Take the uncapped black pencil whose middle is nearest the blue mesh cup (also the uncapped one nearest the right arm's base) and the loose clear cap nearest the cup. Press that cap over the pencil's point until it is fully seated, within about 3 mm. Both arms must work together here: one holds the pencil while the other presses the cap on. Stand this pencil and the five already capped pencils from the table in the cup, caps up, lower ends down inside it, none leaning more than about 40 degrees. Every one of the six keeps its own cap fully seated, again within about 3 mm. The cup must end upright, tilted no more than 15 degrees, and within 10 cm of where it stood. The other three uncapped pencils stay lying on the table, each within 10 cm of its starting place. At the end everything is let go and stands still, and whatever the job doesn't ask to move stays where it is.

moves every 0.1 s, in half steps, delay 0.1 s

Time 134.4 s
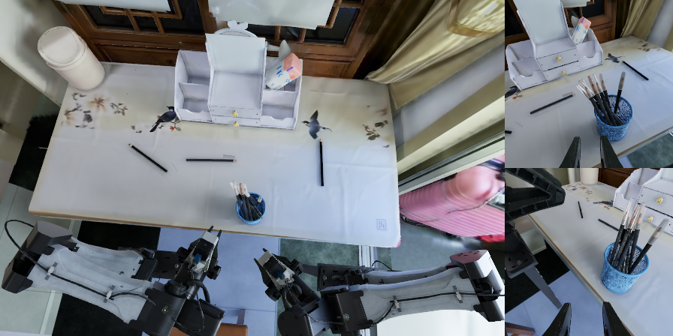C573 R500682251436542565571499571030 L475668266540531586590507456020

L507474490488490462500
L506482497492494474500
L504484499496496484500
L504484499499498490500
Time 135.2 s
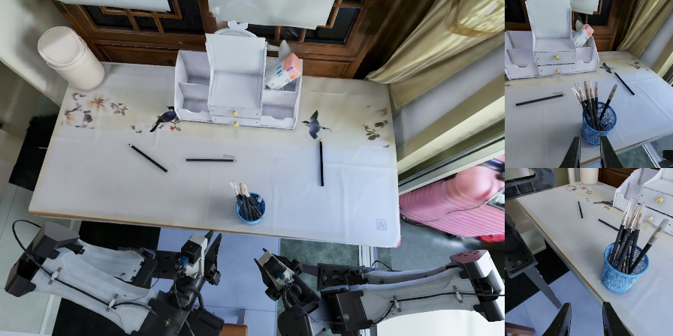C573 R500682251436542565571499571030 L476664264541528587591487461020

hold
hold
hold
hold
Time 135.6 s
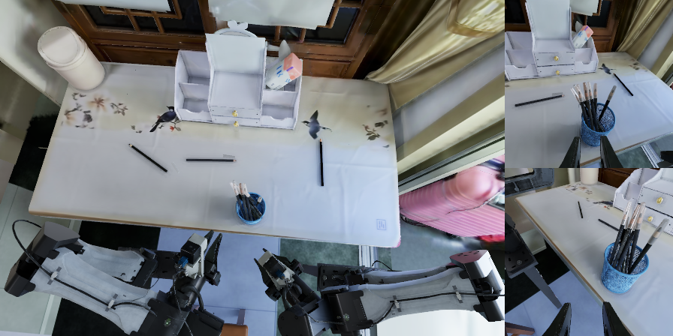C573 R500682251436542565571499571030 L476664264541528587591487461020

hold
hold
hold
hold
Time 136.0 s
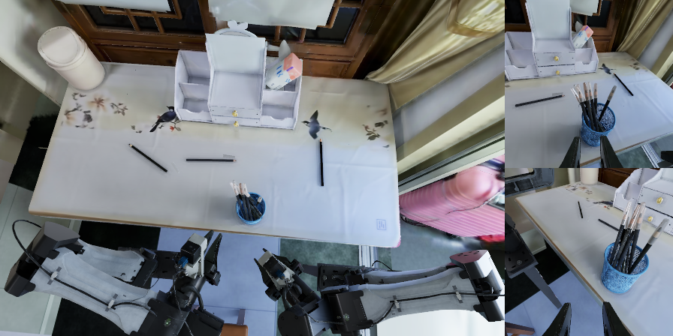C573 R500682251436542565571499571030 L476664264541528587591487461020

hold
hold
hold
hold
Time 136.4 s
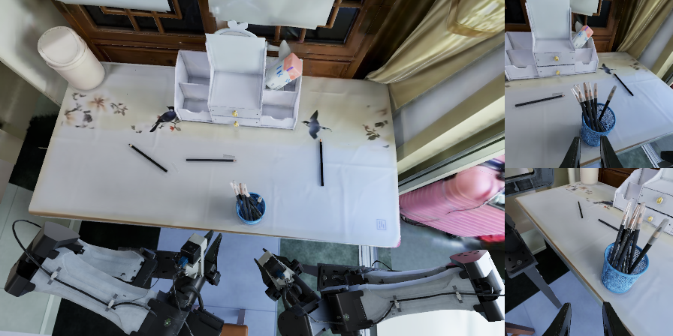C573 R500682251436542565571499571030 L476664264541528587591487461020

hold
hold
hold
hold
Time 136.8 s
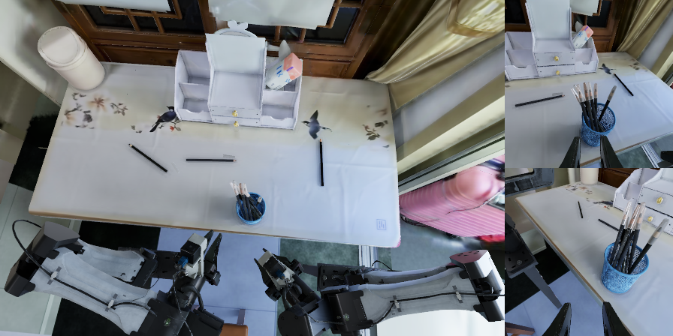C573 R500682251436542565571499571030 L476664264541528587591487461020

done
